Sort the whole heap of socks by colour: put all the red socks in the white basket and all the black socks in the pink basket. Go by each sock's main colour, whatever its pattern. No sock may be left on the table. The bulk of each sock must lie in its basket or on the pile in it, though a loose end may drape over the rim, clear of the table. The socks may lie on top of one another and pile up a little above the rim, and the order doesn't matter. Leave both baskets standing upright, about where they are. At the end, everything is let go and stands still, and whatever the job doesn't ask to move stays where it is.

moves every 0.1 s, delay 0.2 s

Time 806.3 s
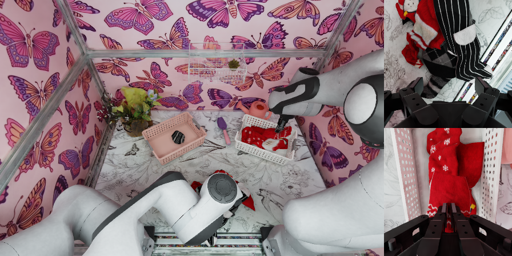C550 R609687402500600500546500589006e597555308 L518687306496598517547517414080e437570233

R503523504 L515528492501493499500
R502519503 L510526496501495500500
R500513502 L506522499501495500500e527503501
R500506501 L505512499e515505497
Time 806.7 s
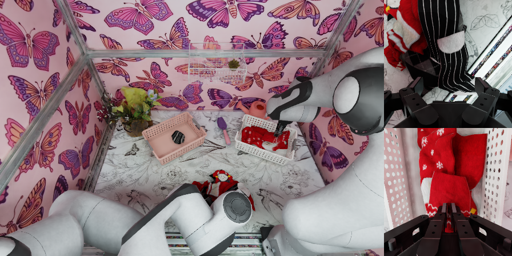C550 R611697403500600500545500589006e598558316 L525697302494598519557518420080e449568236

R499505501 L504510499
R499505501 L501510500
R499507500 L501512502
R499506501 L502510502500499499500
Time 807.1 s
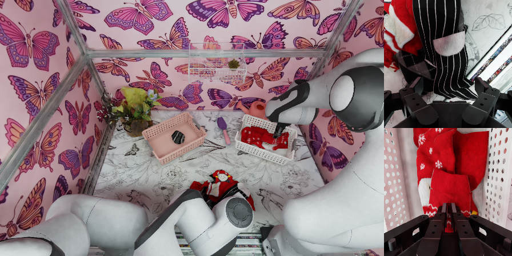C550 R611700404500600500545500589006e599559319 L526703302493598520560520422080e457569236

R499504501 L502508500
R499504501 L502508499
R499505501 L502508499
R499505501 L502508500
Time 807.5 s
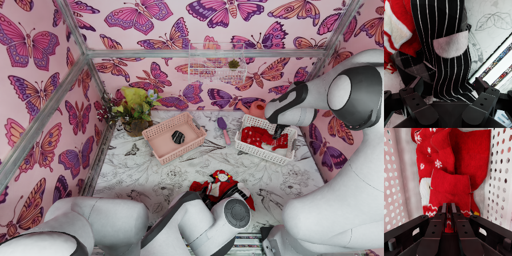C550 R611702404500600500545500589006e599560320 L525706303493598520560520423080e461569237

R499504501 L502505500e506504497
R499504501 L502502499e502504496
R499504501 L502500498
R499504500 L502500497
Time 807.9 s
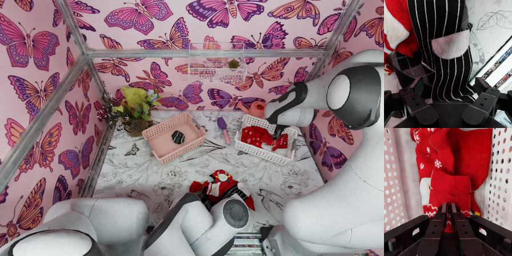C550 R611703404500600500545500589006e599560321 L525709303494598520561520423080e464569238

R499504500 L502500498
R499504500 L502500499
R499504500
R499504500
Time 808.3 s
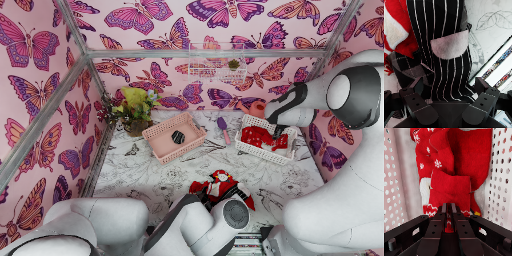C550 R611703404500600500545500589006e599560321 L526709303494598520560520423080e464570237

R499503500
R499503500
R499503500
R499503500500500500540 L500503499
R499502500500500500540 L501506499499499500500
R499502501500500500540 L501505499
R500499501501500500533 L502505500
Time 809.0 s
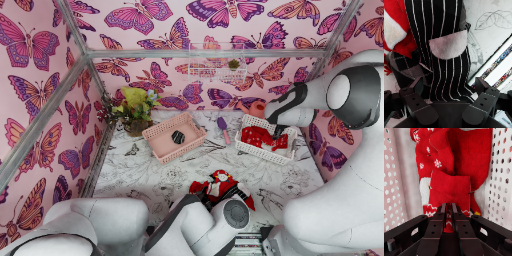C550 R611703404500600500545500589013e599560321 L526709303494598519561519423080e464570237

R500498500500500500523 L501506499
R500499499500500500515 L501506499
R500499499500500500506 L501505501
L500506502
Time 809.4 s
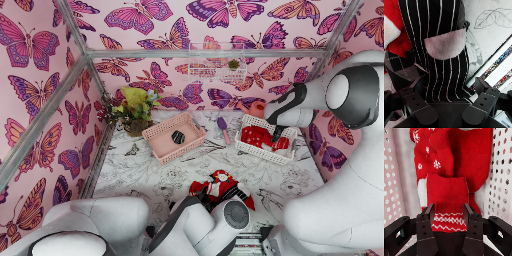C550 R611704404500600500545500589047e599560321 L526712302493598518561519423080e467571238

L500505502e504506495
L500505502e504506494
L500505501
L499505501
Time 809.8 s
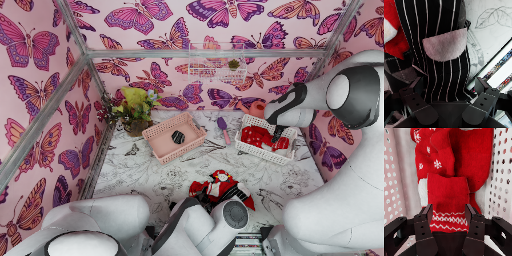C550 R611703404500600500545500589050e599560321 L526714303494598518561518423080e470572238

L501502502
L501501502
hold
hold
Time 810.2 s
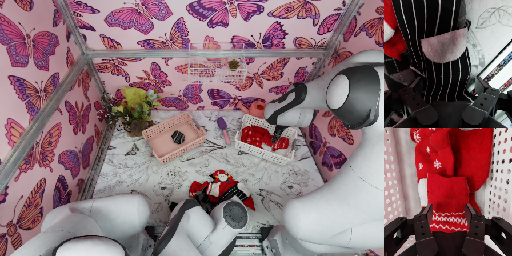C550 R611703404500600500545500589050e599560321 L526715303494598518561518423080e471573237

hold
hold
L500498500501500500460
L500496499500500500460
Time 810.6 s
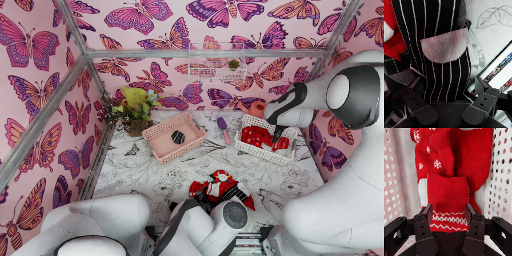C550 R611703404500600500545500589050e599560321 L526715303494598518561518423080e471573237

L500495498500500500460
L501496496499500500460
L500496498500500500460
L499496500500500500460
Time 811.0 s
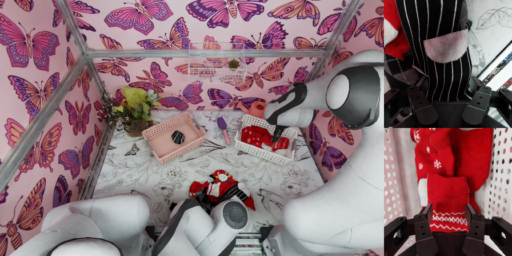C550 R611703404500600500545500589050e599560321 L526714303494598519561519423065e470573236

L500486502500499500460
L502475504
L500466508499501500490
L496466511499502501490e471497492
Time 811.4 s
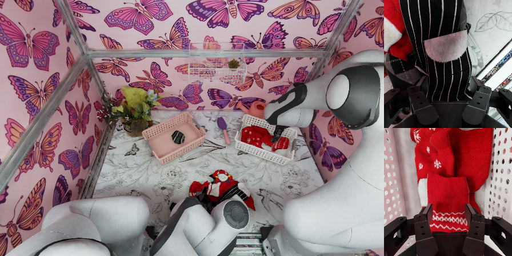C550 R611703404500600500545500589050e599560321 L527710304495598519562518423065e467572236

L494470512e475501490
L492471513499503500490
L489472515497504500490
L486475516497504500490
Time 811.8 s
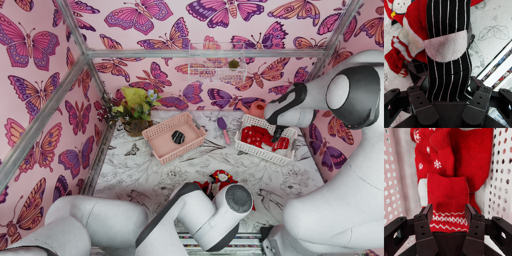C550 R611703404500600500545500589050e599560321 L527697308495598518560518422065e456570234

L485477517498504500490e485503494
L483478517498504500490
L480480518498503500490
L481481519497504500490
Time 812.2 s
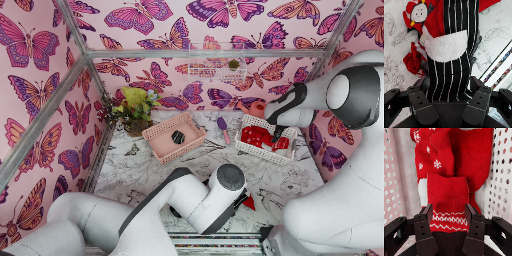C550 R611703404500600500545500589050e599560321 L522687315497599515555515418065e450570233

L481481519497505500490
L481481518497504500490
R500485500 L477479522497504500490e498504495
R499471500 L474475526497505500490e502504496
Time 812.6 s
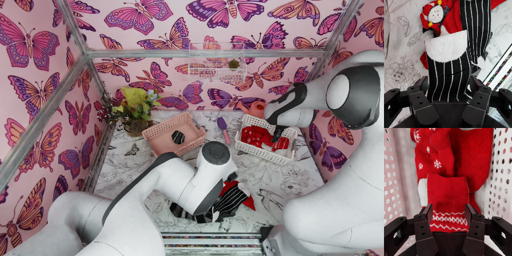C550 R611703404500600500545500589050e599560320 L515679324498599512550511414065e447571232

R497461497 L470472531497505500490
R495463494 L472472529496506500490
R493468492 L473473528496506500490
R492467492 L472472529496506500490
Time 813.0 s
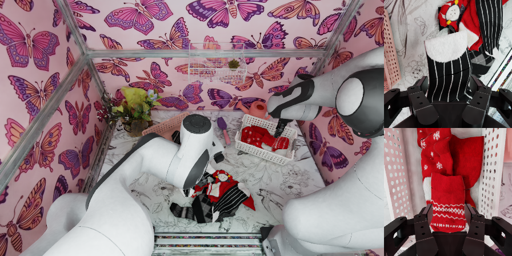C550 R610691403500600501545499589050e598556312 L505669335499600509543508410065e447572231

R490465490 L472473529496506500490
R488465489 L473474529496505500490
R485466487 L473474529496505500490
R485466486 L473473528496506500490
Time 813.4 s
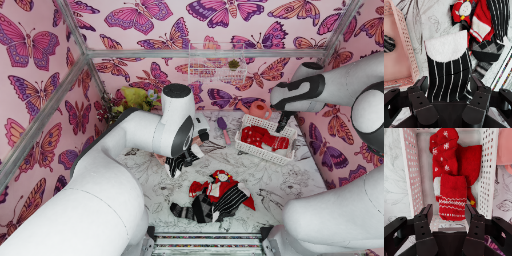C550 R607677400500600501545499589050e597553299 L494657348501600504535504406065e451568236

R491480491 L484484516497504500490
R497495497 L495496504
R500505501 L502504496
R500503502 L500502498
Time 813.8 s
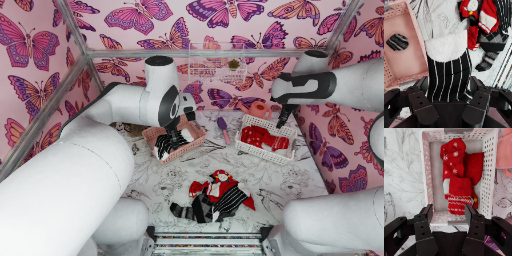C550 R602665396500600501545499589050e595551288 L485648358502600500529500404065e453563243

hold
hold
hold
hold
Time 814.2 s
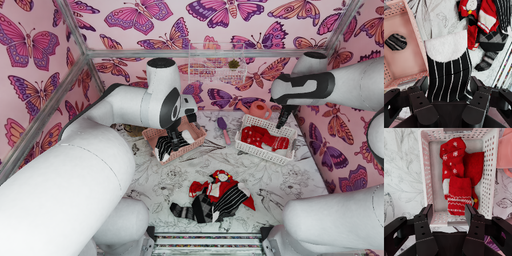C550 R603666396500600501545499589050e595551289 L486649357501600500529500404065e453563243

hold
L497506511
L494513522
L491518530
L492517531
L493514529
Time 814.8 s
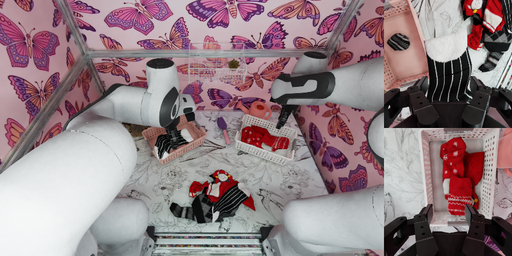C550 R602666396500600500545500589050e595551289 L484653362501600500529500404065e454561249

L493515528
L492516529
L493516529500500501490
L494516529
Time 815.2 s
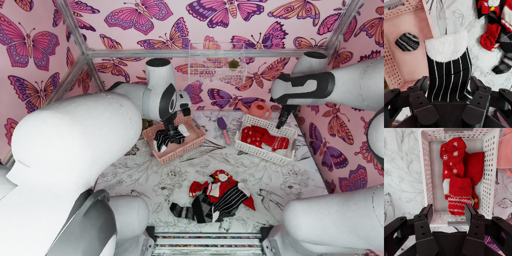C550 R602666396500600500545500589050e595551289 L481659374501600500529500404065e455555264

L494516529
L492516529
L492516529
L493517528
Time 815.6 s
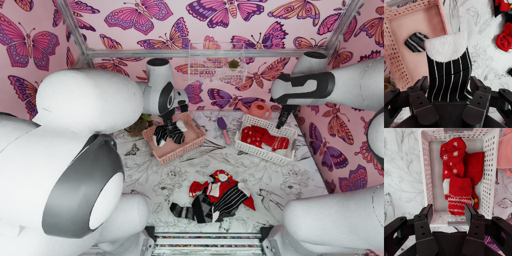C550 R602666396500600500545500589050e595551289 L478666386501600500529500404065e454552280

L494519528
L495523525
L495525522
L497528516
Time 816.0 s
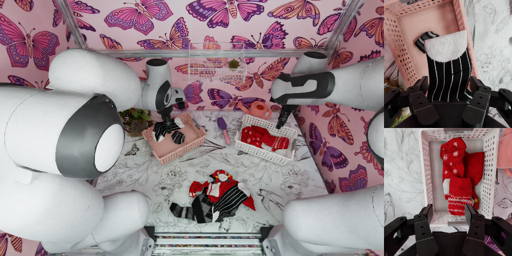C550 R602666396500600500545500589050e595551289 L474674397501600500529500404065e451553296

L497529513
L499532508
L499533506500499501490
L500533503
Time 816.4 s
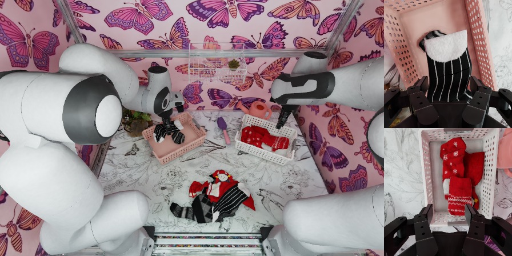C550 R602666396500600500545500589050e595551289 L473686403500600500529500404065e446556310

L501533503
L501532502
L500532502
L500529502
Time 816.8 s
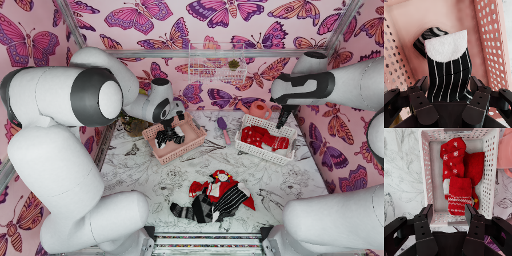C550 R602666396500600500545500589050e595551289 L473700404500600500530500404065e443560321

L501526502
L500514502
L500504502
L500497502500500500515
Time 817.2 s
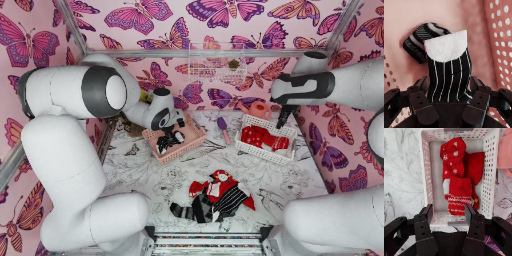C550 R602666396500600500545500589050e595551289 L473711404500600500530500404065e441565330

L500498501500500500515
L501498500499500500515
L501498500500500500509
L501480500500500500460
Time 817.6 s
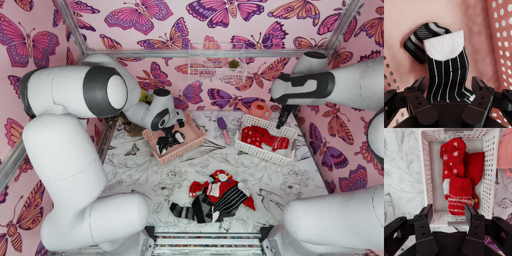C550 R602666396500600500545500589050e595551289 L473711404499600500529500404075e442565330

L500463500500500500460
L501445497500499501460
L503442496500498503463
L515448491501497503472
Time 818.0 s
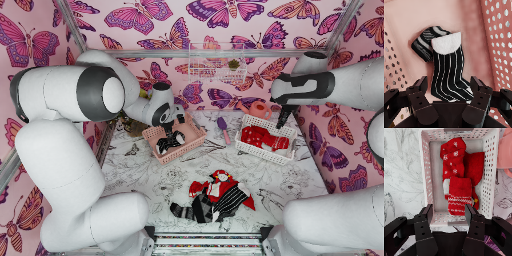C550 R602666396500600500545500589050e595551289 L473701405499600501530501405062e443561323

L524453489501496504482
L530469486501497503491
L530481487500498503500
L516495493
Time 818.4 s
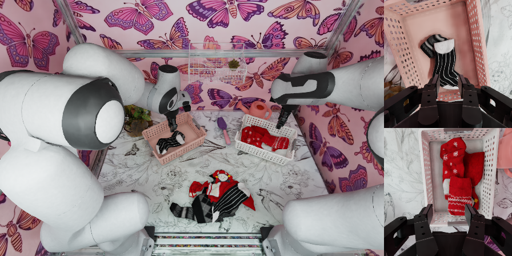C550 R602666396500600500545500589050e595551289 L480679401494600503534505406030e449554306

L517497493500498502500
L524497491501497503500
L536498486501498503500
L535500486501498503500
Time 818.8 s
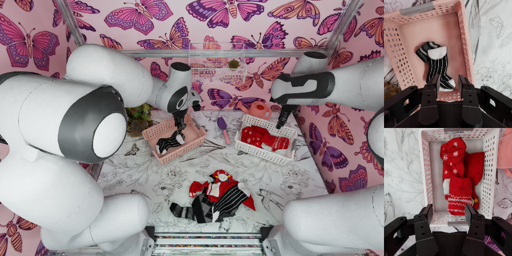C550 R602666396500600500545500589050e595551289 L489676397491600503536506407030e451554302

L528504488501497503500
L530505488501497503500
L533504485501498503500
L531502484501498503500
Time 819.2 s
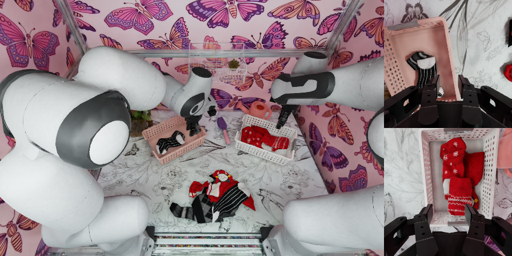C550 R602666396500600500545500589050e595551289 L503676391487599504539509408030e454554303

L527503482501498503500
L527504481501498503500
L525505478501497503500
L525504476501497503500
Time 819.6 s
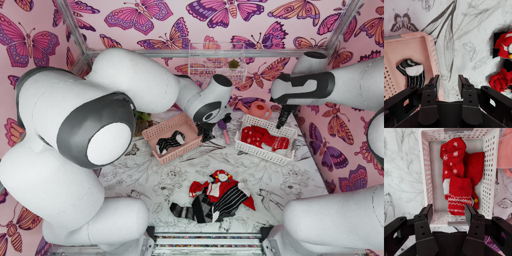C550 R602666396500600500545500589050e595551289 L515678383482598506541513410030e456555305

L521504474501498503500
L520504473501498503500
L518505471501497503500
L516506470501497503500
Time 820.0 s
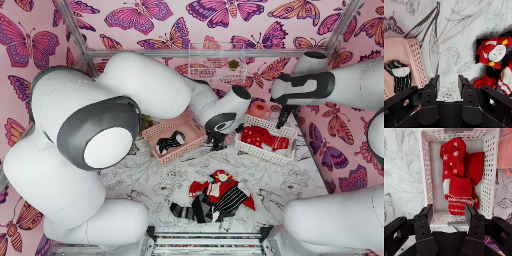C550 R602666396500600500545500589050e595551289 L525679372478597507543516411030e459556305

L514506469501498503500
L512506469501498503500
L511506468501497503500
L511506468501497503500
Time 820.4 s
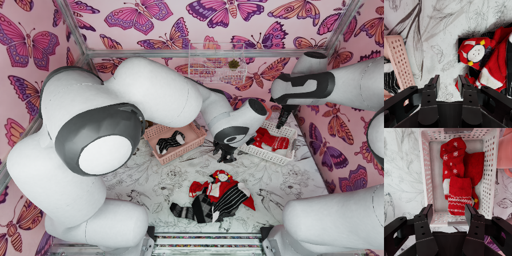C550 R602666396500600500545500589050e595551289 L531682359474596507546519413030e461556304

L511505468501498503500
L511505468501498503500
L511506468501498503500
L511508468501498502500
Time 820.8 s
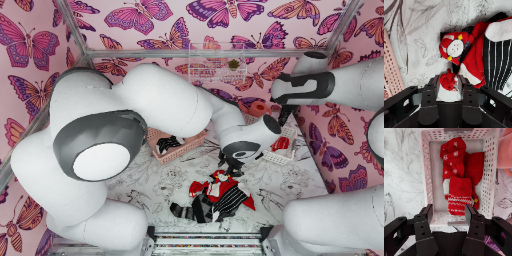C550 R602666396500600500545500589050e595551289 L536684345469595508548522415030e463556303

L512510469501497502500
L511511470502497503500
L507507483
L506508487500499502500
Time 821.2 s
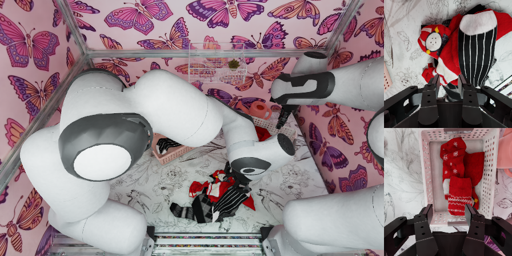C550 R602666396500600500545500589050e595551289 L540687331466594508550526417030e467557305

L504510489500498501500
L506514484500499502500e513508508
L505509490
L503507499
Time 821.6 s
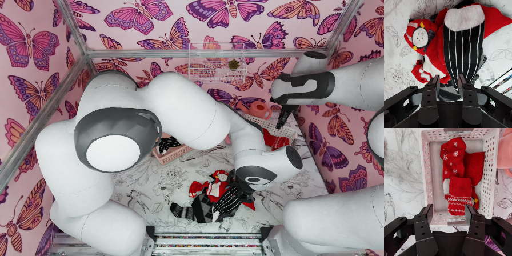C550 R602666396500600500545500589050e595551289 L542692324463593508551527418030e470560309

L501509501
L501513499500499500500
L502511498
L502507500
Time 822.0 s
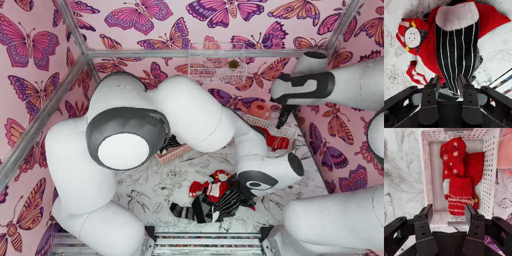C550 R602666396500600500545500589050e595551289 L543695323462592508551528418030e473562310

L502506500
L502508499
L502508499
L501505500
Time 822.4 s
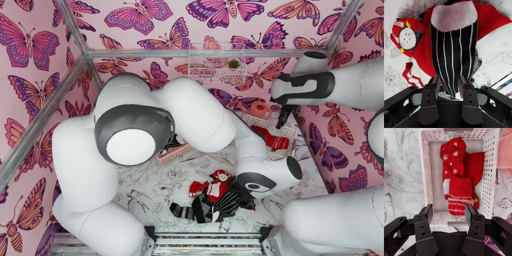C550 R602666396500600500545500589050e595551289 L543698322462592508551528419030e475563313

L501501501
hold
hold
hold
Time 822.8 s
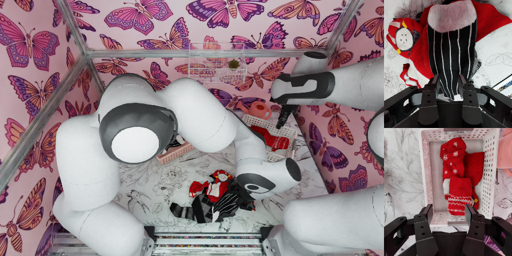C550 R602666396500600500545500589050e595551289 L543700322462592508551528419030e476564314

hold
L501503500
L501505500501499500500
L502507499
L502507499
L502506500
L500505501
L501505501
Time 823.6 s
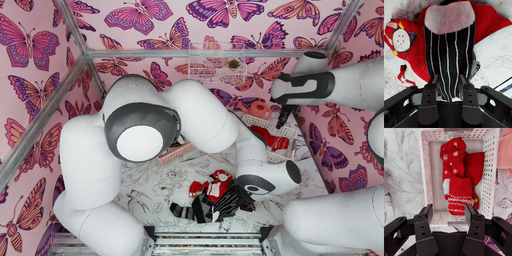C550 R602666396500600500545500589050e595551289 L544702322462592509551529419030e477565315

L501505500
L501506500
L500506500
L500500500
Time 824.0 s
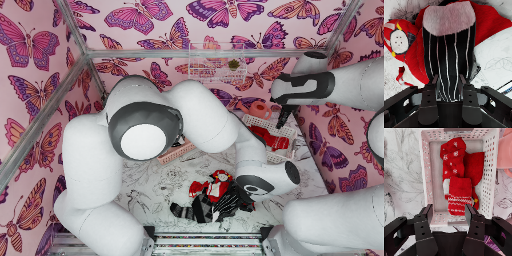C550 R602666396500600500545500589050e595551289 L544704322462592509551529419030e478566316

hold
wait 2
L500502500500500500470
L500503500500500500470
L500503499500500500473
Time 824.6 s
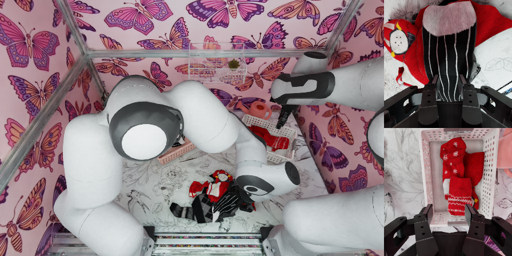C550 R602666396500600500545500589050e595551289 L543704322462592509551530419028e478566316

L502505496499500499483
L501504496499500499492
L501502497
L501501497
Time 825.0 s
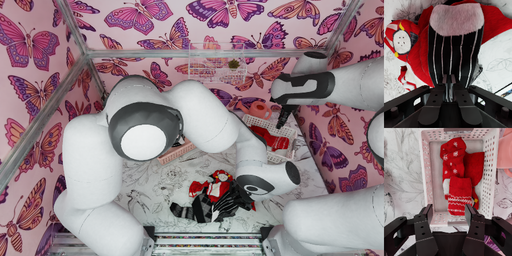C550 R602666396500600500545500589050e595551289 L543704323462592510551530420004e478566316

L501501497
L500490497
L500478497
L494463502499500500496
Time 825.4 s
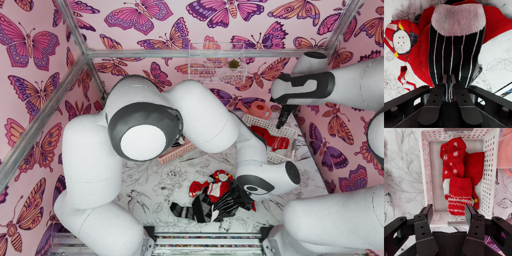C550 R602666396500600500545500589050e595551289 L544703322462592510551530420004e477565315

L489458505498499500496
L481461509496499499496
L477465511496499499496
L471470513496498499496
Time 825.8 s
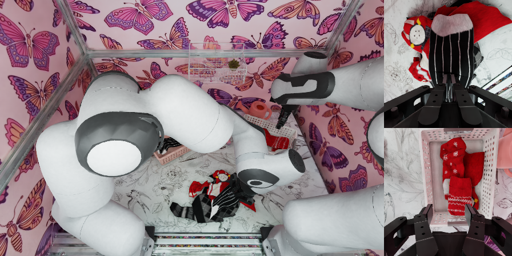C550 R602666396500600500545500589050e595551289 L541689324463593507552527419004e470559305

L470472514496499498496
L468476515495499498496
L468477516496499498496
L469477516496499498496
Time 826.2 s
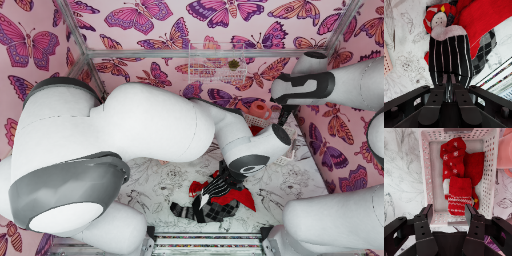C550 R602666396500600500545500589050e595551289 L530676330465594502554522419004e460553286

L469476516496499498496
L468476516495499499496
L468477516495499499496
L469477516495498498496
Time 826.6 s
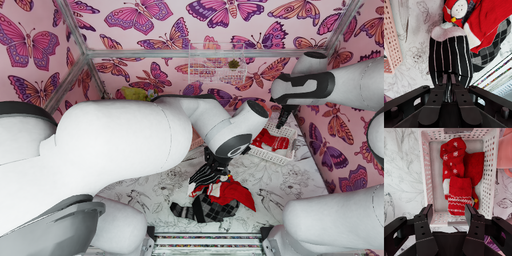C550 R602666396500600500545500589050e595551289 L517666338468595496556515419004e454553273

L468476516496498498496
L468476516496499499496
L469477516496499499496
L469476517496499498496
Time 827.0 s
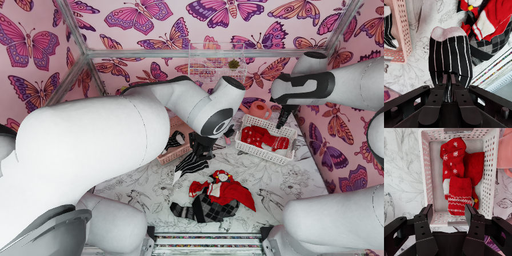C550 R602666396500600500545500589050e595551289 L504656345470595489559509419004e450554267

L469475517496499498496
L468475517496499499496
L469475517495499499496
L482486510497500500496
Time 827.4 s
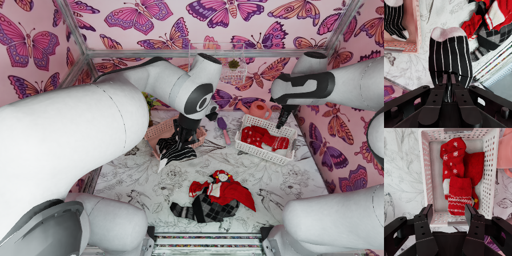C550 R602666396500600500545500589050e595551289 L491646353474595483560503420004e448554265

L495496503
L503503497
hold
hold
